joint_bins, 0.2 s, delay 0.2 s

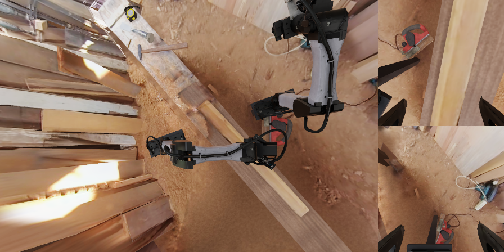R joints -13 77 98 -85 -5 -12, 270 -355 313, 47 -1 -88, 1 -100 2, 92. L joints -108 118 100 -60 10 40, -163 -107 108, -22 -16 -96, -52 85 -2, 91. Camera 3 5 1088, 5 14 -99, -34 -93 -15

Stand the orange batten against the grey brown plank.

128 128 128 128 128 128 255 128 128 128 128 128 128 253
